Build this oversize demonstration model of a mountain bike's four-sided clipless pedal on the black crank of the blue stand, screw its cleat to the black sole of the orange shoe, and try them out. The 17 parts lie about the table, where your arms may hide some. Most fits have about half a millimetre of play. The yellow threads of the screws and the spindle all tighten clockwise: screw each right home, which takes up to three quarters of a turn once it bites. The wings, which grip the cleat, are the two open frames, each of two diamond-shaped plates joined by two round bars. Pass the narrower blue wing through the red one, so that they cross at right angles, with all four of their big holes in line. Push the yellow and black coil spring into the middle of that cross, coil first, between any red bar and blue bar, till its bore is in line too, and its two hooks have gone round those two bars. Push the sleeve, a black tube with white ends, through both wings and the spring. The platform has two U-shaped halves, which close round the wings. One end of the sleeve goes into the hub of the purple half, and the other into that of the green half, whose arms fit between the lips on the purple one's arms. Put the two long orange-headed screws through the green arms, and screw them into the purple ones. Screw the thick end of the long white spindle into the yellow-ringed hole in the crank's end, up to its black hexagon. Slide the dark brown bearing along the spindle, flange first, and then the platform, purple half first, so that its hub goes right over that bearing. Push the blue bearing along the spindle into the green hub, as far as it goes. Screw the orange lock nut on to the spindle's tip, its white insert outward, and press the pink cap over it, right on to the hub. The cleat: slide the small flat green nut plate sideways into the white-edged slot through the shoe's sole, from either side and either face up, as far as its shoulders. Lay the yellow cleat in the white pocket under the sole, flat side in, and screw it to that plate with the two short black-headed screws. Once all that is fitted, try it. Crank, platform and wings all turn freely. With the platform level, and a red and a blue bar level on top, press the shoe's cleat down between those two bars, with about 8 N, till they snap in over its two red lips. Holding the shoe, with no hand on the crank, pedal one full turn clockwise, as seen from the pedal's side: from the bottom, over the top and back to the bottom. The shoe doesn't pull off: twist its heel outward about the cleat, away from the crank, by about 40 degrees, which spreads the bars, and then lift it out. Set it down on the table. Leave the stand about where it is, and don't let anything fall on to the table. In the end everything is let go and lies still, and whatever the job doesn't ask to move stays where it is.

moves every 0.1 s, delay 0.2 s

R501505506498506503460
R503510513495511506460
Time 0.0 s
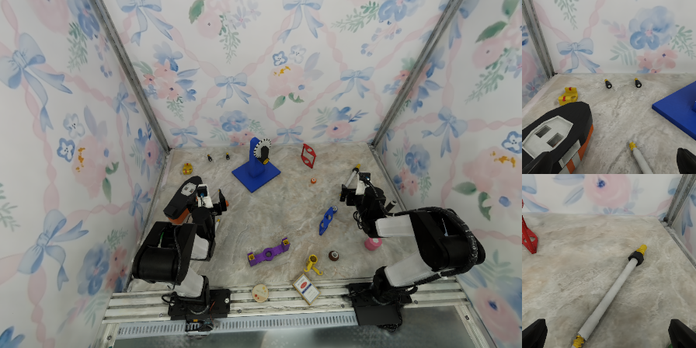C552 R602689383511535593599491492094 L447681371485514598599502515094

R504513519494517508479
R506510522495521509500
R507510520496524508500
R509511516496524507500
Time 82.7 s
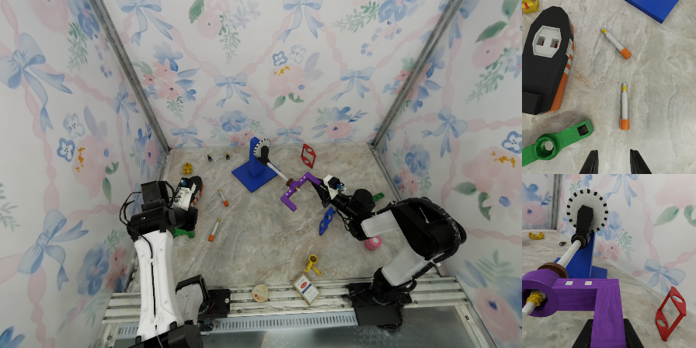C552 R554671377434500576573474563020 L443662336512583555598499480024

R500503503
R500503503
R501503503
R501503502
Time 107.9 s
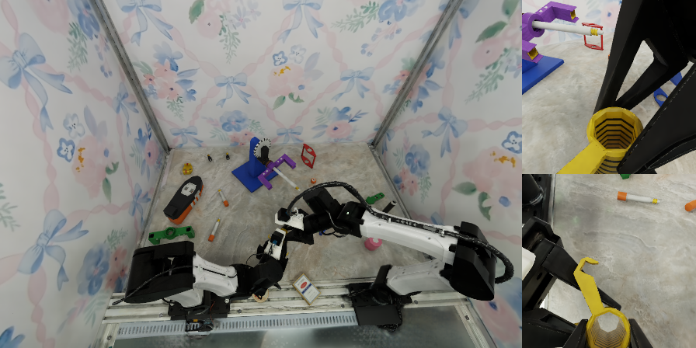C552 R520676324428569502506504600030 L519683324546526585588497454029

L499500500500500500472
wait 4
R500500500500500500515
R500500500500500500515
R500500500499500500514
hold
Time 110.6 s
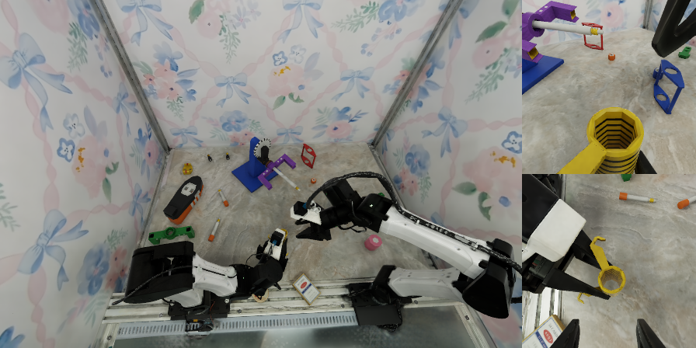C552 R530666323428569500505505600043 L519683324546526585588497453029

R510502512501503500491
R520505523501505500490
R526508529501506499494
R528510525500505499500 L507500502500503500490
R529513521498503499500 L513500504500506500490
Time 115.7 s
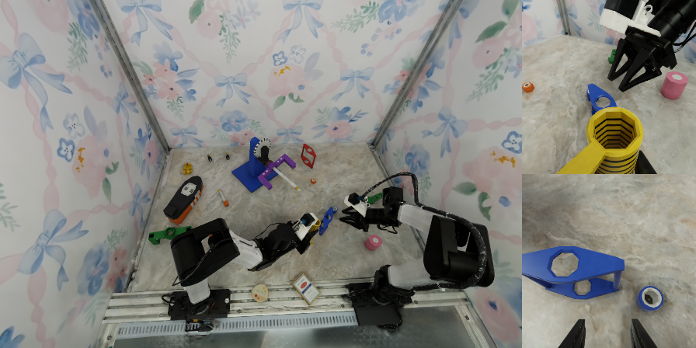C552 R582697352428561534544502590034 L549683333581527552554497416029

R491512521502503497500
R495508517502503497500
R498507516503504497500
R498505515503504497500
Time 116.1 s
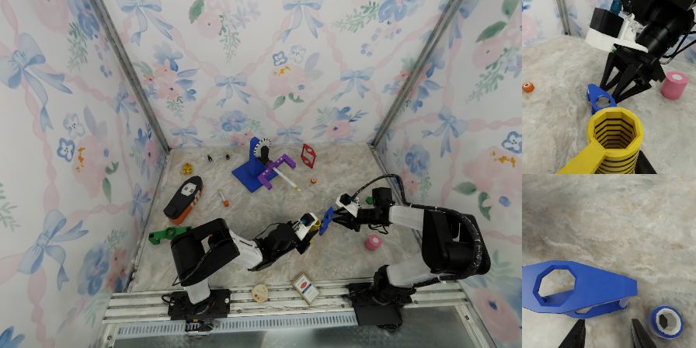C552 R577701354428561533543503590034 L549683333581527552554497416029

R497506513502504497500
R498505512502503497500
R499505512503503498500
R499505512503503498500
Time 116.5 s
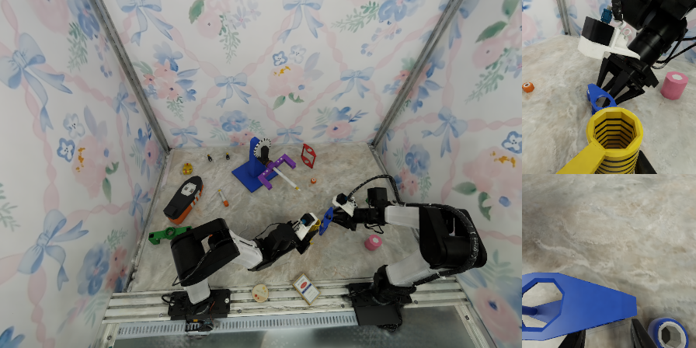C552 R575703356428561533544503590034 L549683333581527552554497416029

R498506512503503497500
R498504512503503497500
R500502511503503497500
R502501510502503497500
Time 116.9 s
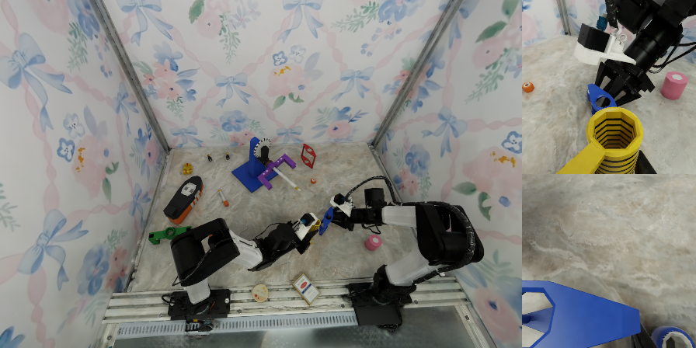C552 R573705357428561533544503590034 L549683333581527552554497416029

R503500509502503498500
R503500508502503498500
R503500508502503498500
R503499508503502497500
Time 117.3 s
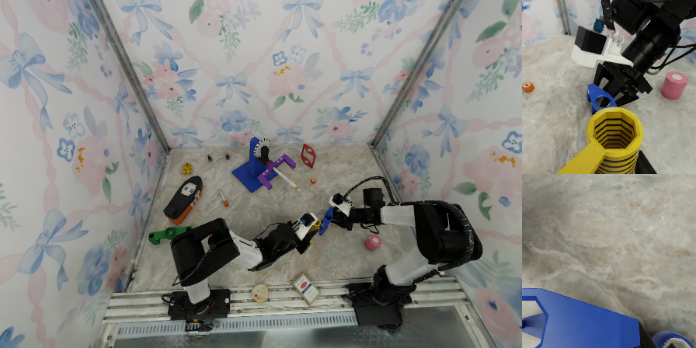C552 R572706357428561534545503589034 L549683333581527552554497416029

R502500506502502498500
R502500505
R501500503
hold
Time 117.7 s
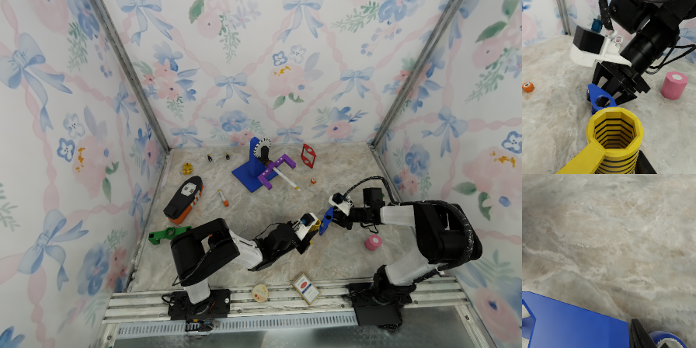C552 R573706359430562536546501589034 L549683333581527552554497416029

hold
hold
hold
hold
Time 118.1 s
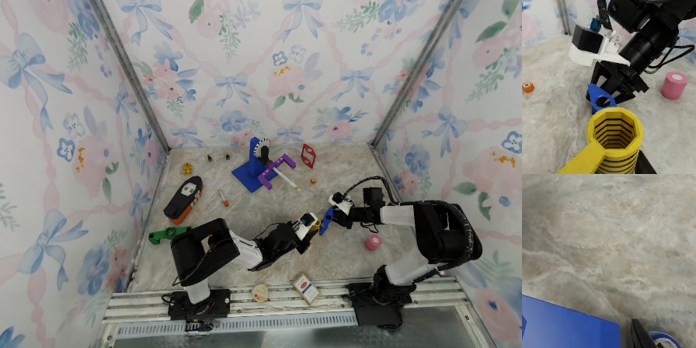C552 R573706359431562537547500588034 L549683333581527552554497416029

R500500499500500500466
R500500499500500500466
R499500499500500500486
R499500500500500500493
R500500500500500500493
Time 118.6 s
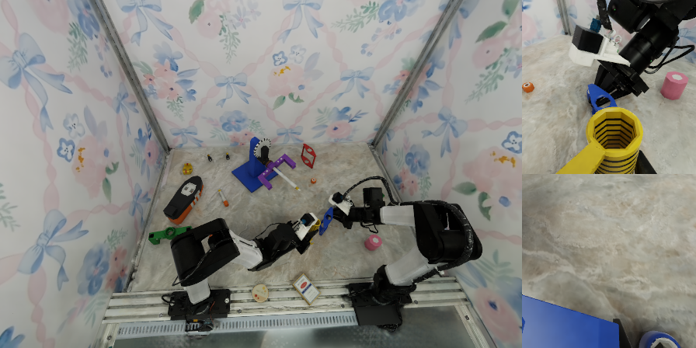C552 R573706359431562537547500588007 L549683333581527552554497416029

R500500500500500500493
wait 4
R499476500500497498493
R498453500501495497493
R494438497502488494493
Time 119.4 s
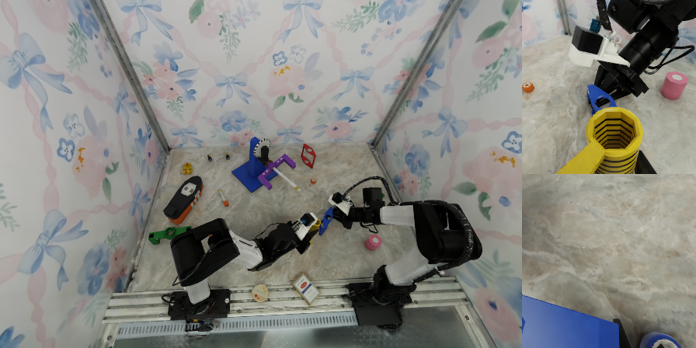C552 R573706359431562537547500588008 L549683333581527552554497416029

R490435494504482491493
R486454481500480490493
R485470471497481490493
R488484471496487492493
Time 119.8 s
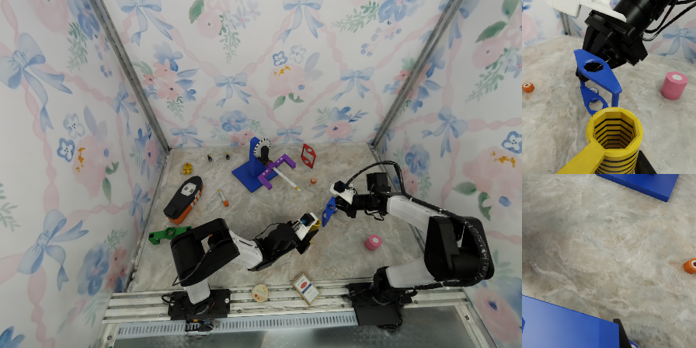C552 R571687362430563534537491592007 L549683333581527552554497416029

R492489479498492495493
R494492487500496497493
R494492492
R494492494
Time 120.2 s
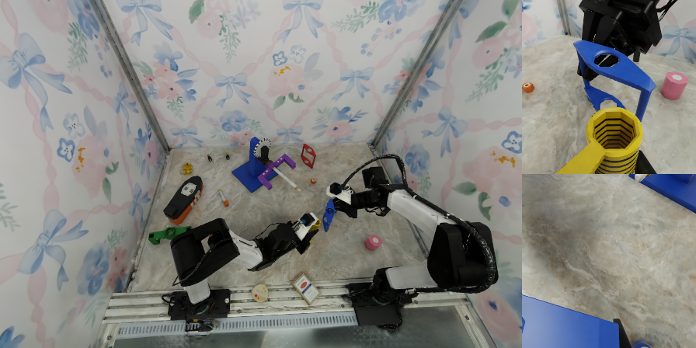C552 R567683355431569523525493597008 L549683333581527552554497416029

R496493496
R499494497
R500495498
R500495498
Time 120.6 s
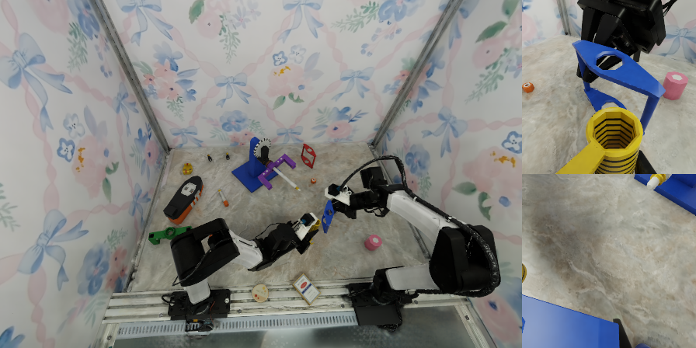C552 R565682354431569522523491597008 L549683333581527552554497416029

R500495497
R500496498
R500497498
hold
hold
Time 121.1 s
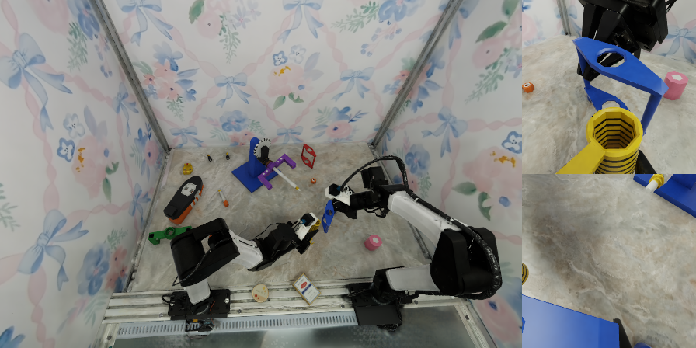C552 R566681354432569523523490597008 L549683333581527552554497416029

hold
hold
hold
R497499499
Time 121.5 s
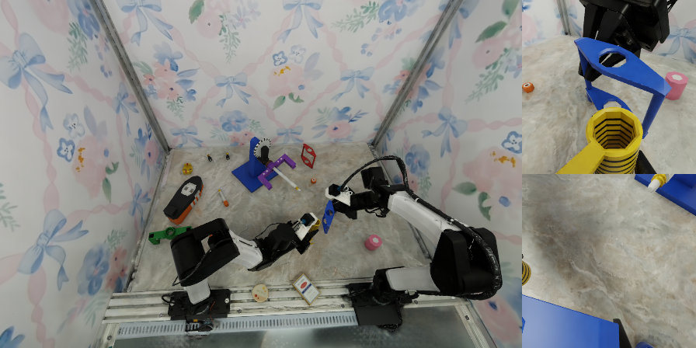C552 R566681353432569522523491597008 L549683333581527552554497416029

R494499498500500501493
R494499497
R494501497
R494502497499500500493
R494501498
R497501500
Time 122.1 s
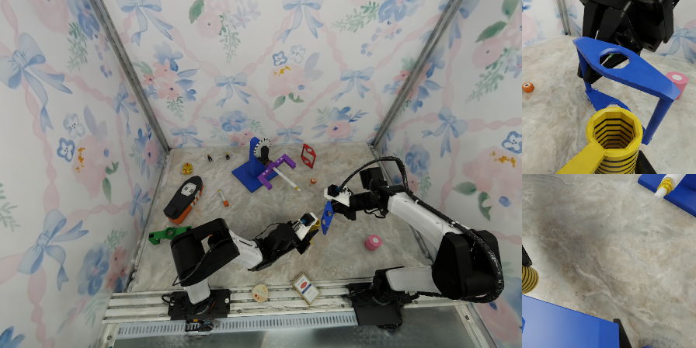C552 R564680352431569521522492597008 L549683333581527552554497416029

R500501502
R501501502
R500501502
R500501502
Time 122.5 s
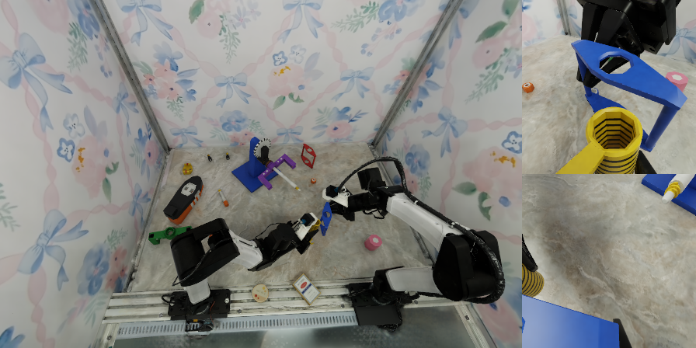C552 R562681351431569520522493597008 L549683333581527552554497416029

R500501502
R500501502
hold
hold
hold
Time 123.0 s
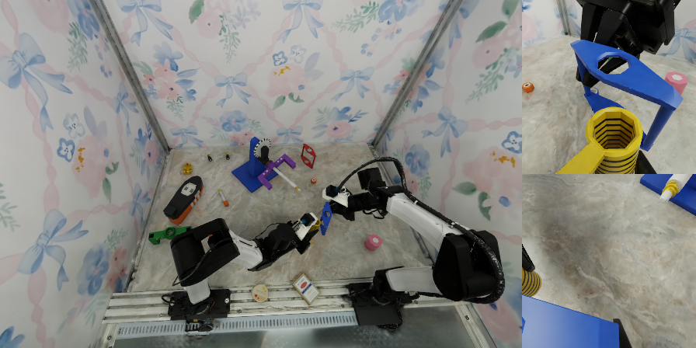C552 R563681351431569521522492597008 L549683333581527552554497416029

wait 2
R498501498
R496501497
R494500496
R494498496
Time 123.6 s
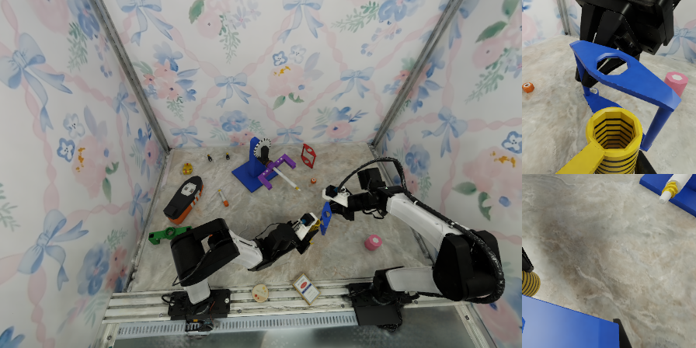C552 R562681351431569521522492597008 L549683333581527552554497416029

R494497497
R494497498
R496500499
R499502500
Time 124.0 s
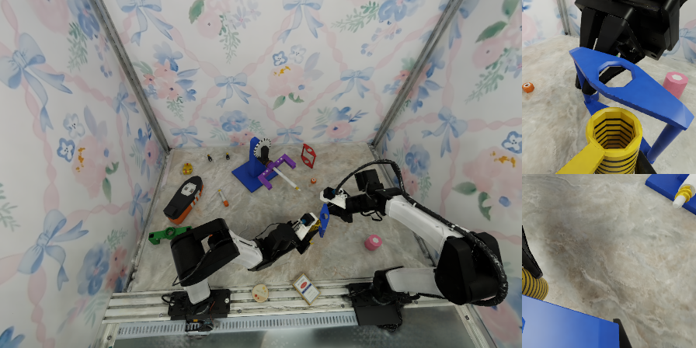C552 R560681350431570520521493597008 L549683333581527552554497416029

R500504501
R500504502
R500502502
R500501502
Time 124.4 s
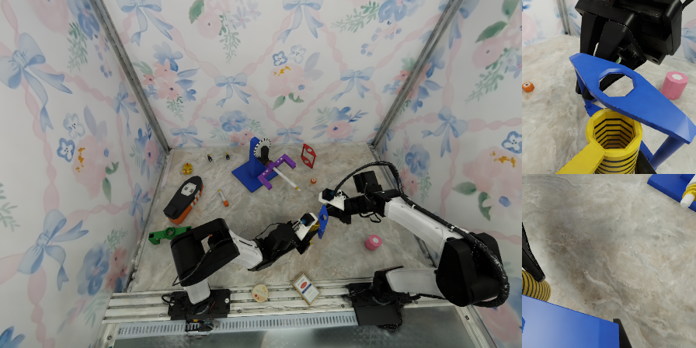C552 R559682349431570520522493597008 L549683333581527552554497416029

L501498500
L501498499
L501498499
L501498500
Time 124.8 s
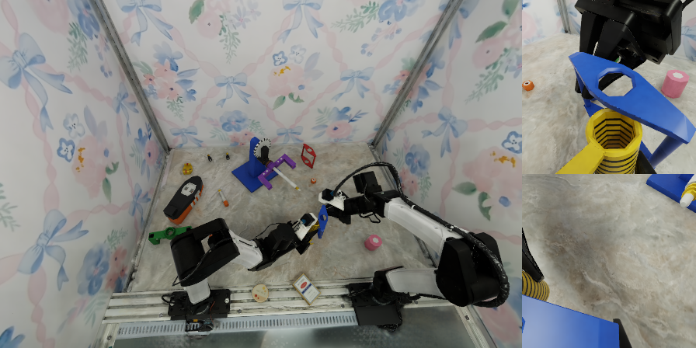C552 R559683349431569521522493597008 L549684333581528552554497416029

L501498499
L501498499
L501498500
L501498499
L501498499
L501498500
hold
R500503500498501503493
R499506500496500506493 L501498500
R497507499494500508493
R496508498493500510493
R496508497494500509493
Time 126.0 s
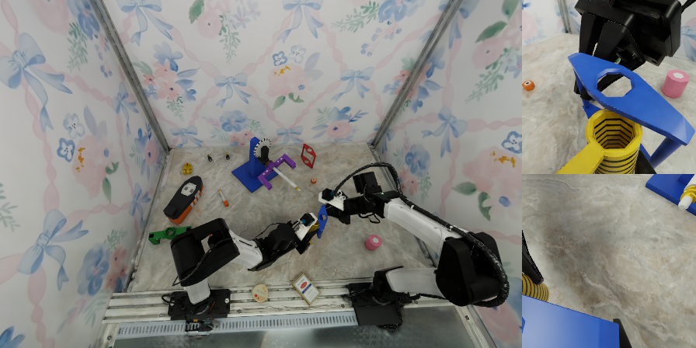C552 R559683349429568521522494597008 L549684333581528552555497416029

R495507496494500509493
R493504495495499508493 L501497500
R491503494495498507493 L501497500
R493502495496499505493 L501497500
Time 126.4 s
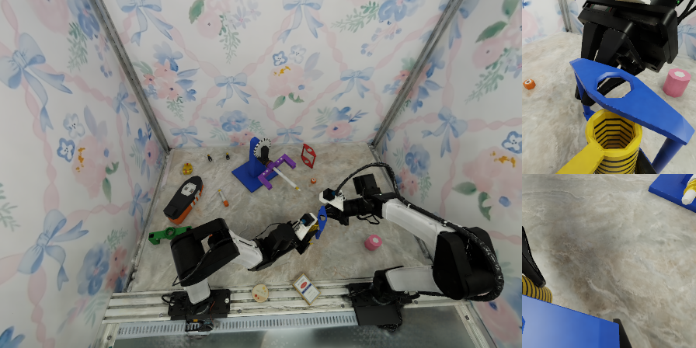C552 R558685349424563518524501597008 L548684333581528552555498416029

R496503496497499503493
R497504496497499502493
R498504496
R499504496
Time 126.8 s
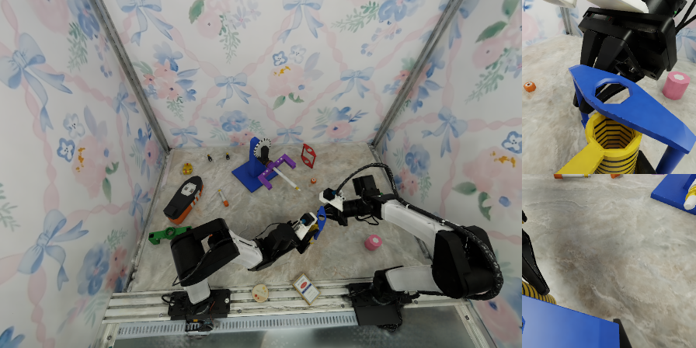C552 R556685348422560517524504597008 L549683334581527552555497416029

R499504496
R499504497
R499504497
R500503498
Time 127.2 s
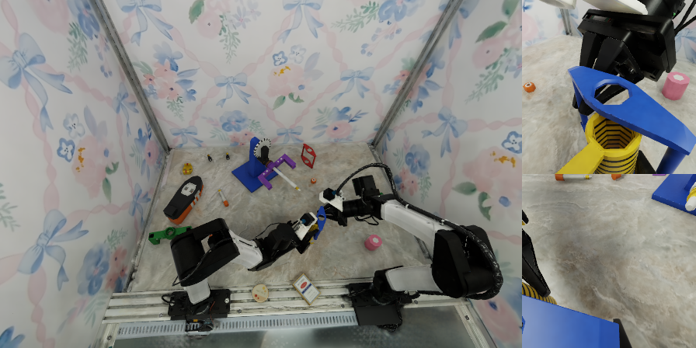C552 R556685348421559516523505597008 L549683333581527552555497416029

R501503498
R501502498
R501502498
R501502498
R501502499
R501502499
R501502499
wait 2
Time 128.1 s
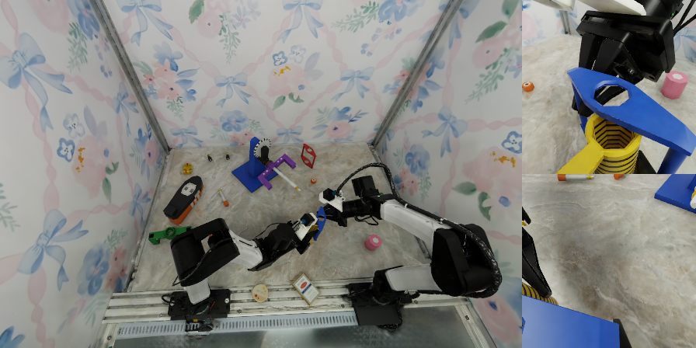C552 R556685348420559515523506597007 L549683333581527552554497416029

hold
R498500499
R496500498501501498493
R494499496
R494498497
R495496499 L500497501
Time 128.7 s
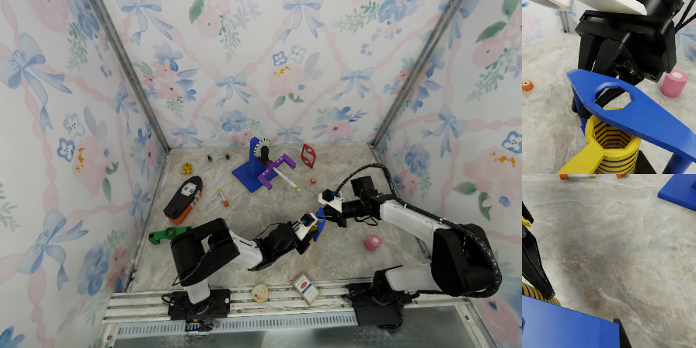C552 R555686346421559514522506597007 L549684333581528551554497416029

R494496500 L500497501
R494496500 L500497501
R493496499 L500497501
R496497500 L500497500
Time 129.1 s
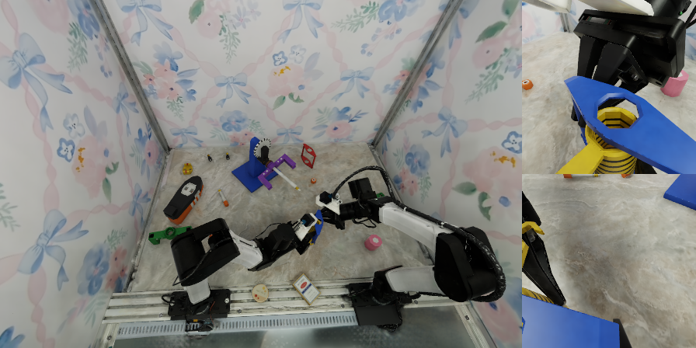C552 R553686345421560514521506598007 L549684333581528551554497416029

R498497500 L501497500
R499498500 L500497501
R500497501 L500497501
R500498501 L500497501
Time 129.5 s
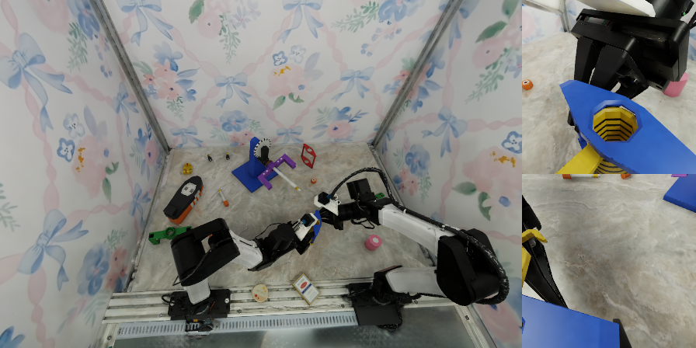C552 R551685344422560515522505598007 L549684333581528551554497416029

R500498501 L501497500
R500498500 L500498500
R500498501
hold
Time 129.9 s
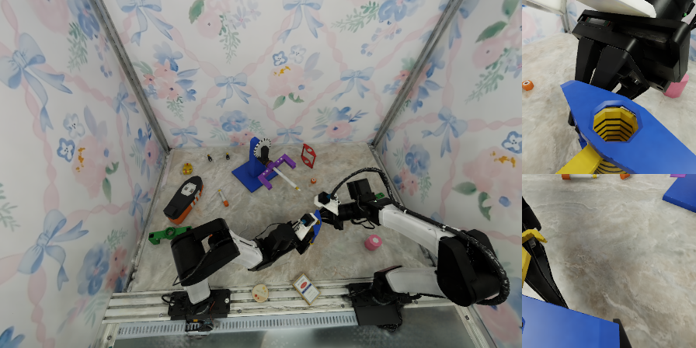C552 R552685344422560515523505597007 L549684333581528552554497416029

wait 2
R498500501
R498500501
R498500501
R499499501
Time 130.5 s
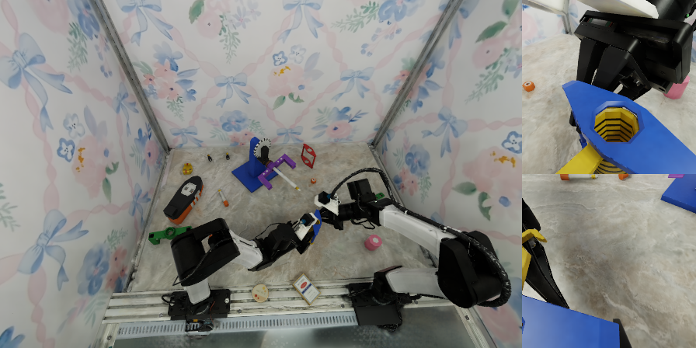C552 R551685344422560516523505597007 L549684333581527552555497416029

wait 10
R498500502
R498500502
R498499502
R499499502
R499499501
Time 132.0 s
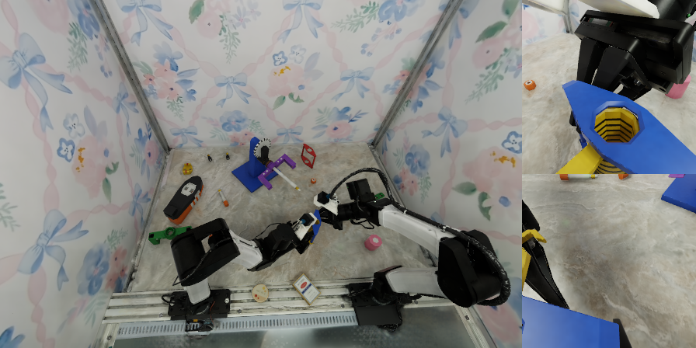C552 R551685345422560516523505597007 L548684334581527552555497417029

R499499501
R499499501
R499499501
R499498501
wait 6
R500499501500500500514
R500499501500500500513
R500499500500500500511
R502497502 L496514499498500505490
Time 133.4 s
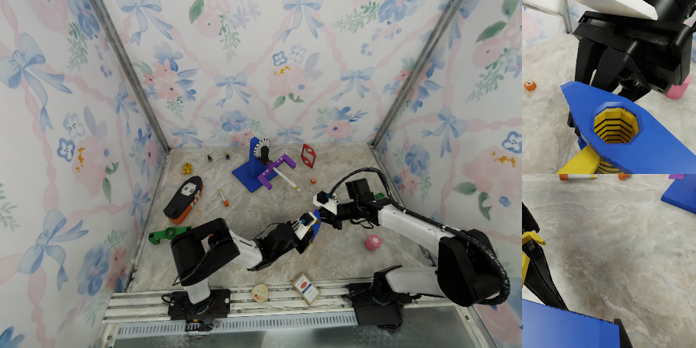C552 R550685345422561515523505597014 L549682334581525552555497416029

R502498501 L496515499498500506490
R502498501 L496514499498500506490
R507494499 L496514499498500505490
R512489498 L496514499499500505490
R516484497 L496513499499499505490
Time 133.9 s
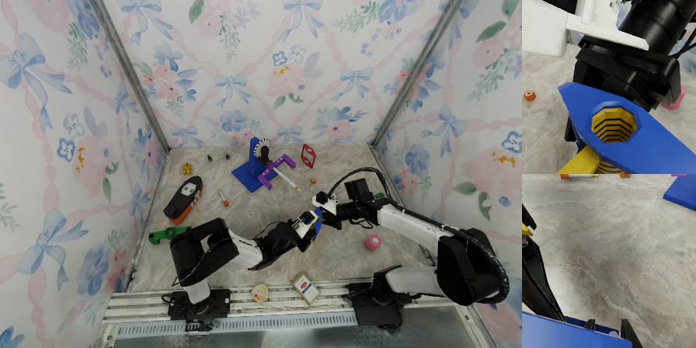C552 R550685345422561515523506597019 L550680334582522552554496416029

R516480496503498502500 L497512500499499505490
R514479494503497503500 L496512500498499504490
R514480492502496503500 L497510499498500503490
R507484492502496503500 L498507500
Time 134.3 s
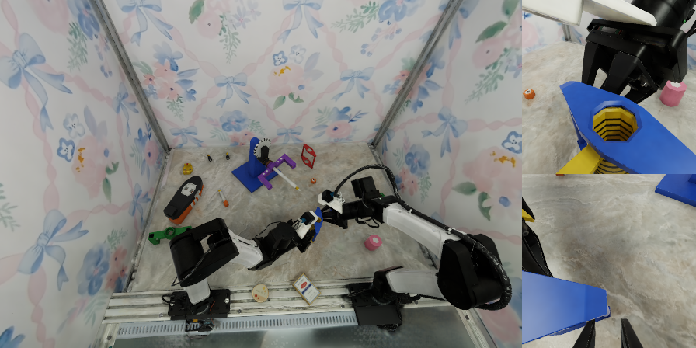C552 R556683345424563517526506596019 L550681334582524552554497416029

R502487493502496504500 L498506500
R502491509502500503514 L498505500
R506492526502505502514 L499504499
R509493540503509501508 L500503499
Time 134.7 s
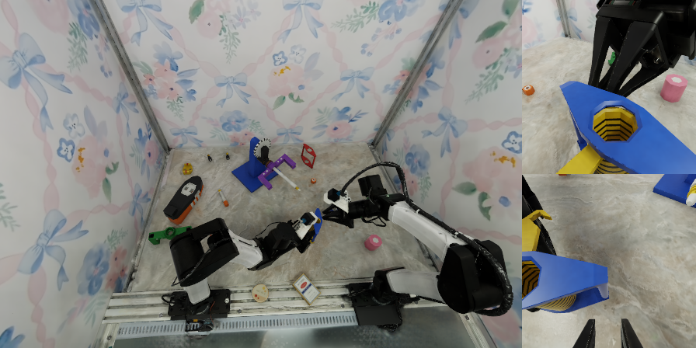C552 R560680344424563517526506596022 L549682333582526551554497416029

R508494535503508501500
R510495537504509500500 L500501506500502500490
R513495541504511500500 L501501512501505500490
R516496549504513500500 L501500516501507500490
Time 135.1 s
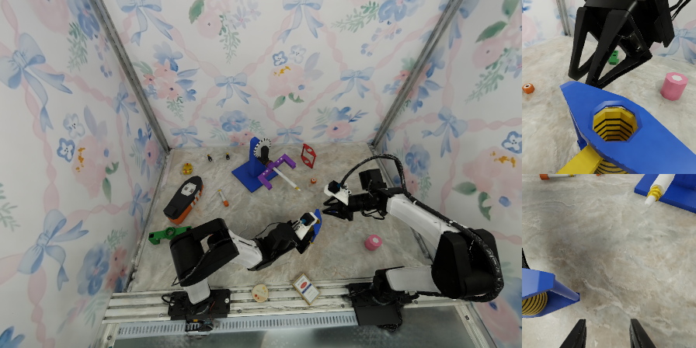C552 R562680352425563521532506595033 L549683333582527551554497416029

R513496539504510500500 L503499514501506500490
R514496539505510500500 L507495515502510499490
R516496541505511500500 L509493518503513499490
R520497548505513500500 L507494524503515499490
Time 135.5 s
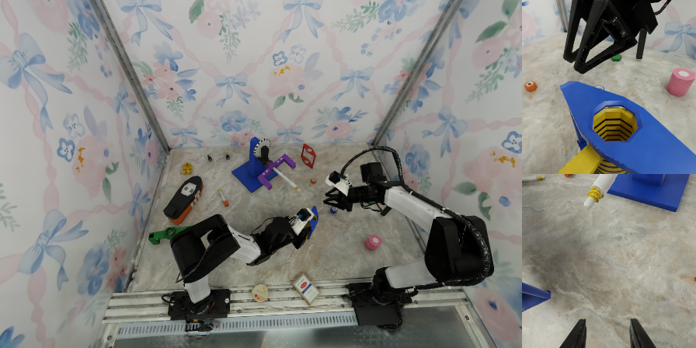C552 R565681363429564529542505591033 L547684338583528548551497414029

R516497539504511500500 L507496517503512500490
R517497539505511500500 L508497512502514500490
R519497541505512500500 L508497511502514500490
R524498548505513500500 L507497516502515500490
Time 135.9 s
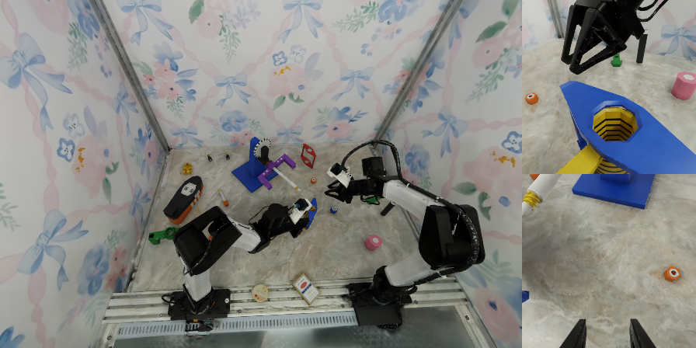C552 R569682374433564537551504586033 L547683346587526542544498410029

R519497538505511500500 L504498514502511500490
R518498539505510501500 L505498505502509500490
R517498541506510501500 L505499497501507500490
R521500549506511501500 L505499497501505500490
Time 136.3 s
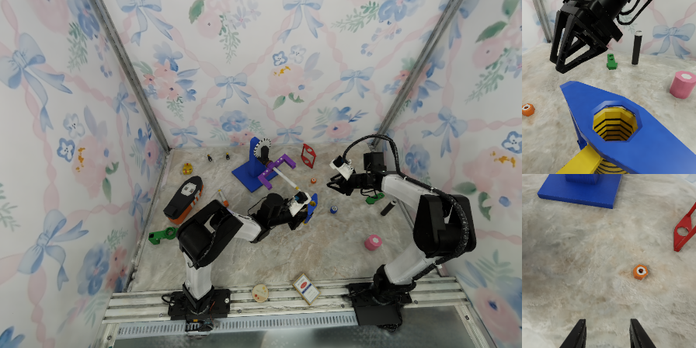C552 R574683385438564545561503580033 L548683351591526533535498406029

R517499539505509500500 L504498500501503500490
R511500540505507500500 L504498502
R505501543505505500500 L503498502
R503504548505504501500 L502499502
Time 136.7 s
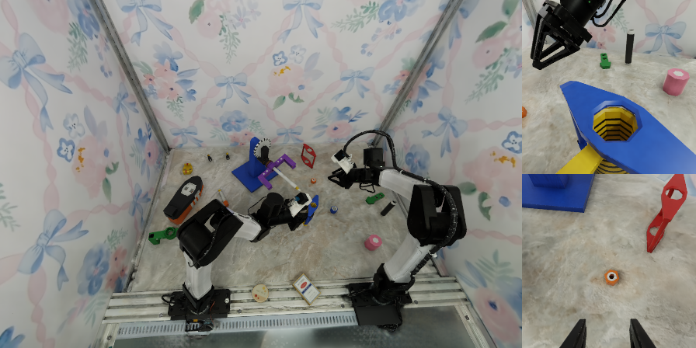C552 R578685395442564551567502574033 L548683350592526529531498405029

R502504538505503501500
R500504532504502501500
R498503528504501500500
R497502528505500500500
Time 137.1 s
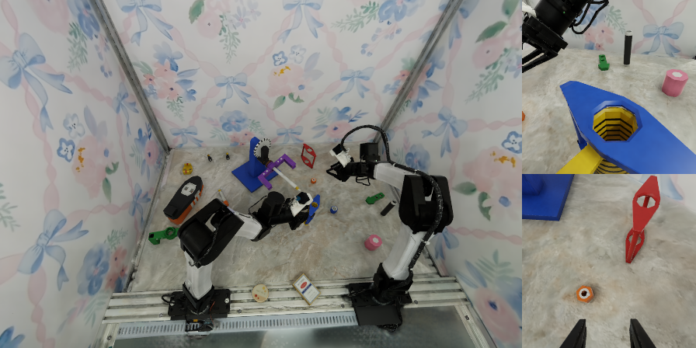C552 R580688407444564553570502571033 L549683350592526528530499404029

R496504524504500500500
R496503520504500500500
R496502518504500500500
R496500517504500501500
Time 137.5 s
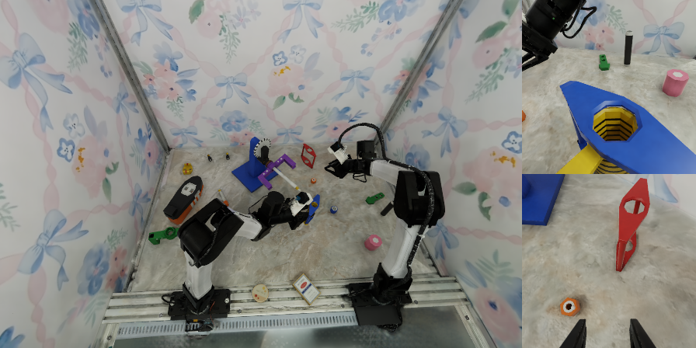C552 R579691413445563554571501571033 L549683350592526528530499405029

R496500517504500501500
R496501517504500501500
R496501516504500500500
R496500513504500500500
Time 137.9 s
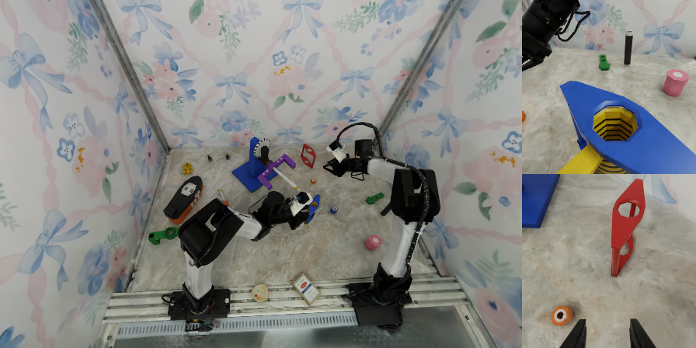C552 R579692416445563554571501570033 L549683350592526528530499405029

R497498511504500500500
R498497509504500500500
R498497509504500500500
R498497508503500501500
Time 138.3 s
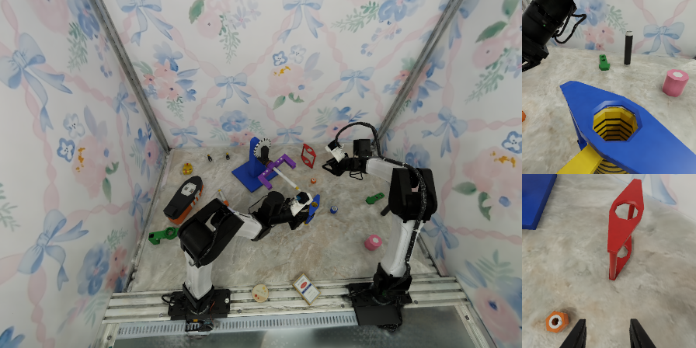C552 R578693417445563555571501570033 L549683350592526528530499405029

R498498508503499501500
R498498507503499501500
R498498504
R498498501
R498499500
